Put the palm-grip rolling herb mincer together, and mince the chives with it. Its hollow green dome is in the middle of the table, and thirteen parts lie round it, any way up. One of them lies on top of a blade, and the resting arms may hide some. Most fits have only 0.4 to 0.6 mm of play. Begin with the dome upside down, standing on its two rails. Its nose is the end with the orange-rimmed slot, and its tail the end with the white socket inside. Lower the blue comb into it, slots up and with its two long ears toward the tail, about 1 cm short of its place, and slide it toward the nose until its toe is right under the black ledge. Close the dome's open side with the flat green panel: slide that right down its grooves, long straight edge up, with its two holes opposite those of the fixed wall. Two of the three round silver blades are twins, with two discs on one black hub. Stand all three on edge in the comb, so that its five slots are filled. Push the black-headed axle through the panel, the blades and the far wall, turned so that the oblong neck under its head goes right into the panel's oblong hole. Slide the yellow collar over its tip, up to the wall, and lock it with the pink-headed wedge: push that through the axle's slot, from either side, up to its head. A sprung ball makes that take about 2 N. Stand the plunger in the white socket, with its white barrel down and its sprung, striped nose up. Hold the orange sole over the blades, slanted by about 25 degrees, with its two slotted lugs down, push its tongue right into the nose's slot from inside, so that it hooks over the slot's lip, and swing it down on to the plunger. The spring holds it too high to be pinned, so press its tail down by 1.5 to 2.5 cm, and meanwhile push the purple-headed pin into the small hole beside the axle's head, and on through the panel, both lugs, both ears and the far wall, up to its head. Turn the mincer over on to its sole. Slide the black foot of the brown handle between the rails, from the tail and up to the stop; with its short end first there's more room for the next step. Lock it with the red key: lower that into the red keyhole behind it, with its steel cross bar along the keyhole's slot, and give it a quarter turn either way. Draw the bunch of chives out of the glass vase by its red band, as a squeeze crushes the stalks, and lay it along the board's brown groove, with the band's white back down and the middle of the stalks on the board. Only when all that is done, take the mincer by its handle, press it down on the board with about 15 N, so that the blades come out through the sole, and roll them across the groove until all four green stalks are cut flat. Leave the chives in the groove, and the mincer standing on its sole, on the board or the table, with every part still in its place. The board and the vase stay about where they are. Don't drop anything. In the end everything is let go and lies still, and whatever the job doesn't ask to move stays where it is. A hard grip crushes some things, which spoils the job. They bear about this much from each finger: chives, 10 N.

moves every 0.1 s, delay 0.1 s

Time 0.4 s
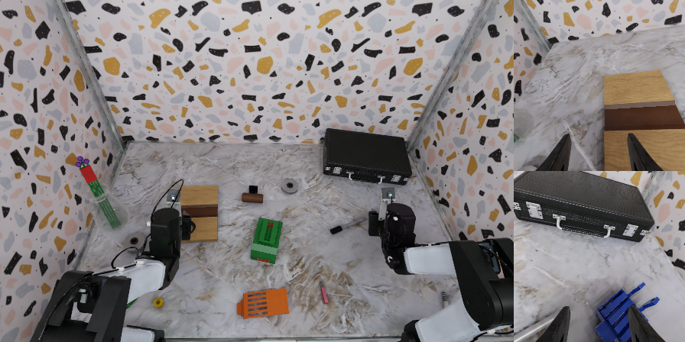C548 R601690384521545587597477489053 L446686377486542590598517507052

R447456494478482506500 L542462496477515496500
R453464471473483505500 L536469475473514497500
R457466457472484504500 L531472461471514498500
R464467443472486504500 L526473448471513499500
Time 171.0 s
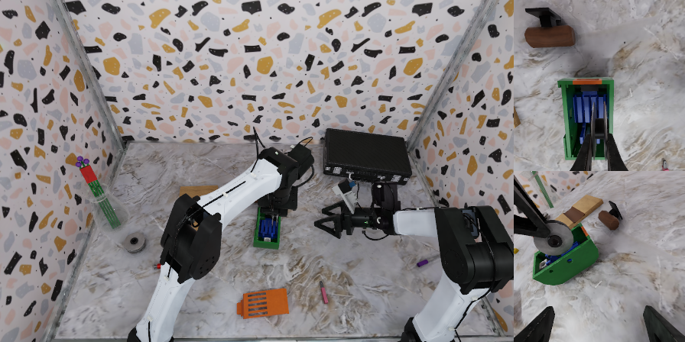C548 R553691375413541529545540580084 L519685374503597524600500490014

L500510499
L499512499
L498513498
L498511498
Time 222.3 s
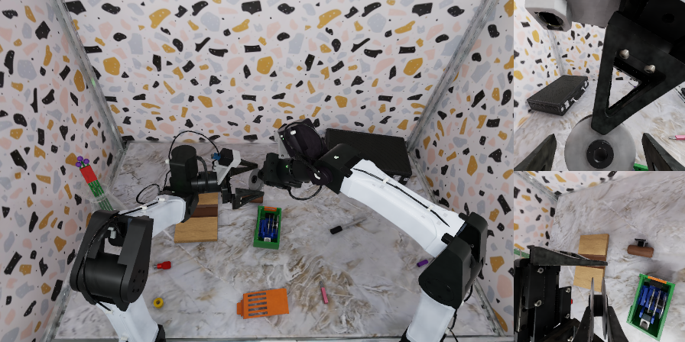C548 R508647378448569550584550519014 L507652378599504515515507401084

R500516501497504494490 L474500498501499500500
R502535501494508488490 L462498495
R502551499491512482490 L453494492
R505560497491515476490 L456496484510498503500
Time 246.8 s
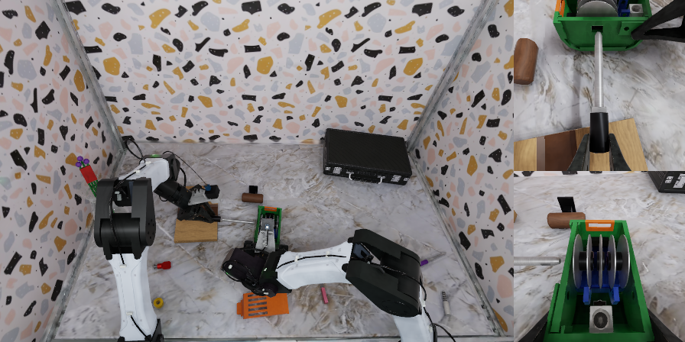C548 R514699359511549586599498488074 L473699377570571491489498401017

R500500500500500500495
R500500500500500500505
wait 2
L502501501
L504501502501501501490
L504501502
L502501502
L502501502
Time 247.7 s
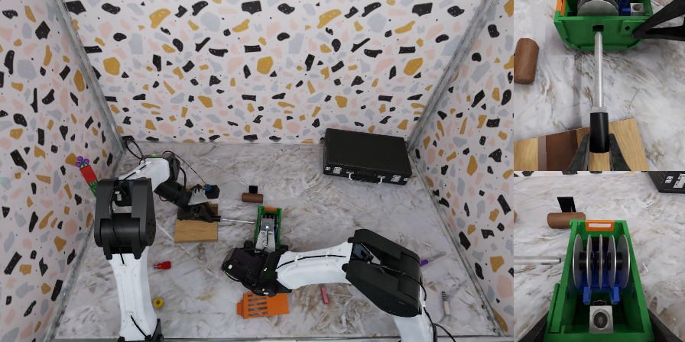C548 R514699359511549586599498488074 L473699377570571491489499401017

L502501501
L502501501
L502500501
hold
hold
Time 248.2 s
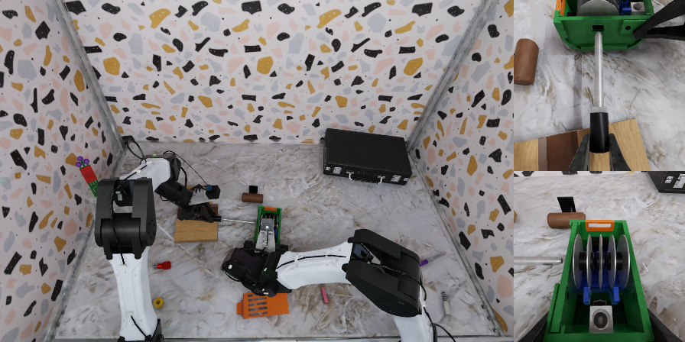C548 R514699359511549586599498488074 L473699377569571491488499401017

hold
hold
hold
hold
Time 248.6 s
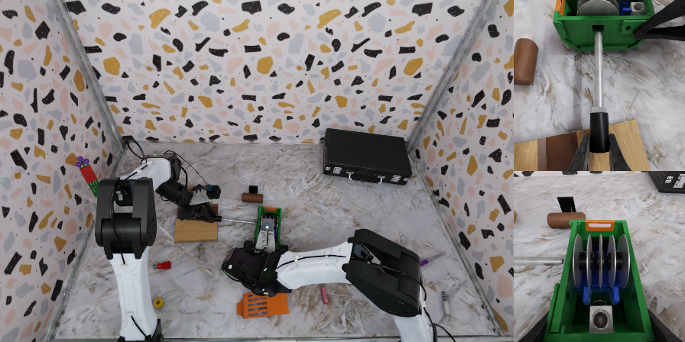C548 R514699359511549586599498488074 L473699377569572491488499401017

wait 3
L502500500
L504500500
L507500499
L508500499
L508500498
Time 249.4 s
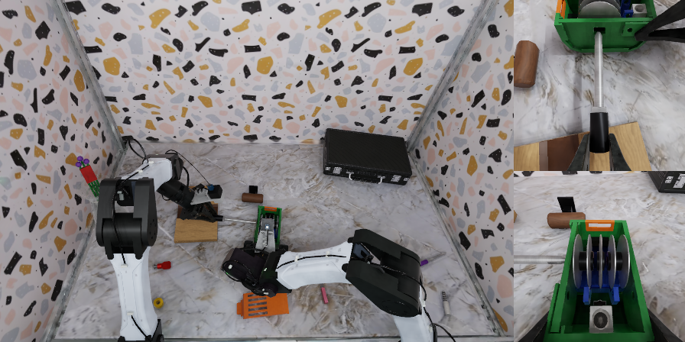C548 R514699359511549586599498488074 L475699378569572491488499401018

L508500497
L508500496
L509500495
L509500495
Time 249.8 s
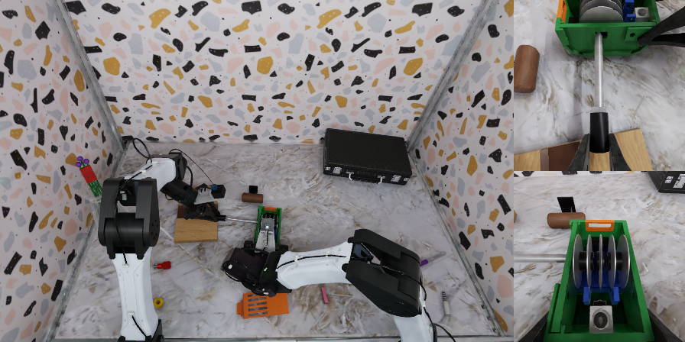C548 R514699359511549586599498488074 L476699378569572491488499401018

L511500495
L513500495
L512500494
L510498495
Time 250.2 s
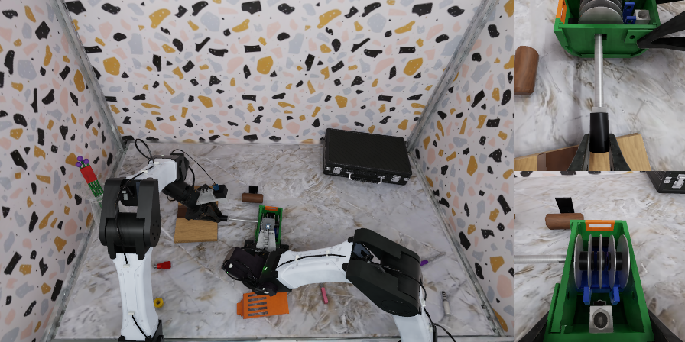C548 R514699360512549586599498487074 L479700377570571490489498401017

L505497496
L500497497
L499497497
L499497497
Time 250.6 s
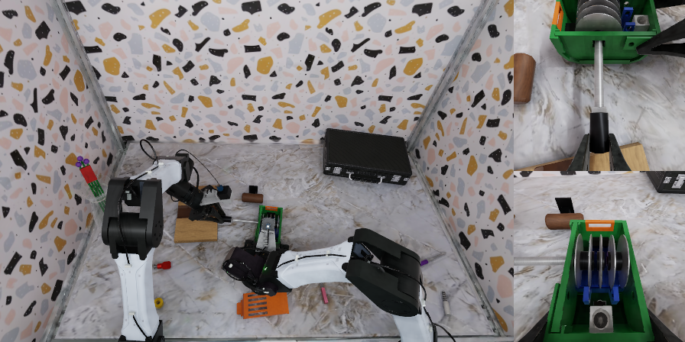C548 R514699360512549586599498487074 L481700377570571490488498401017

L499497497
L499497497
L499497498
L499497498
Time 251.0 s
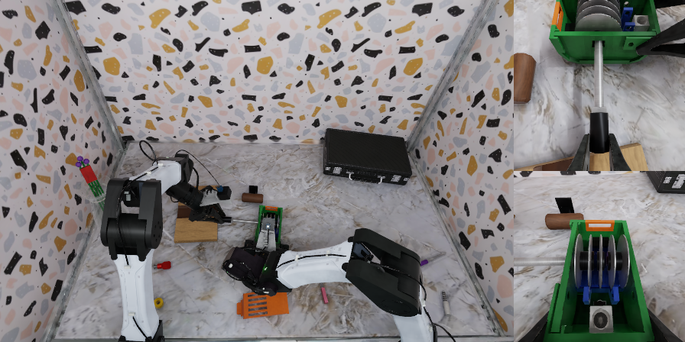C548 R514699360512549586599498488074 L481700377570571491489498401017

L499497499
L499498499
L500498499
hold
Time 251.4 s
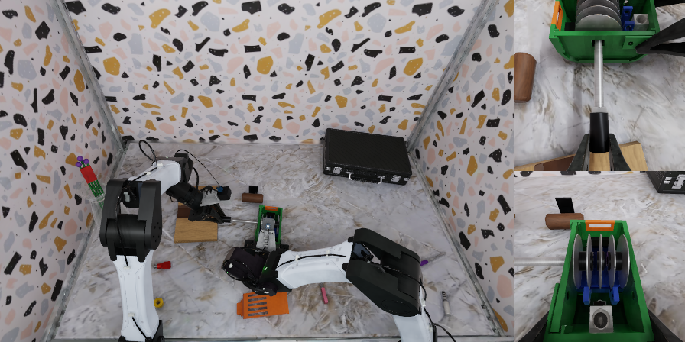C548 R514699360512549586599498488074 L480700377569572491489499401018

hold
hold
hold
hold
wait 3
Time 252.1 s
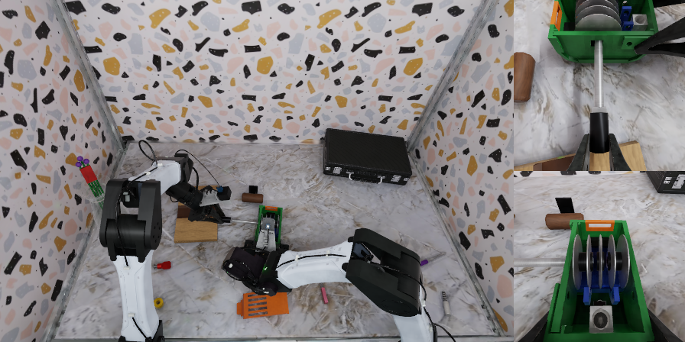C548 R514699360512549586599498488074 L480700377569572491489498401018

hold
L505499500
L509499499
L514499499
L517500499
L517501499
L517501499500500500490
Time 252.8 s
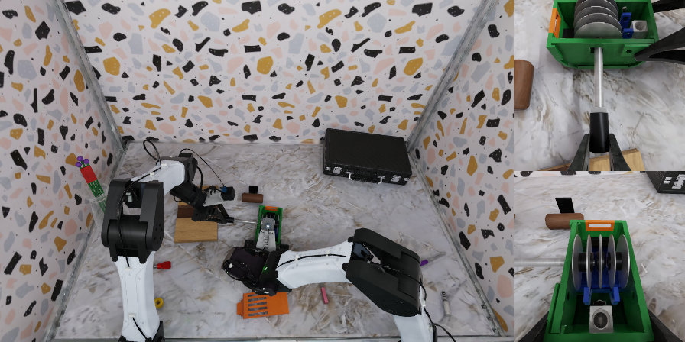C548 R514699360512549586599498488074 L484699376568572491488499401017

L517501499
L518500499
L517500499
L516500499
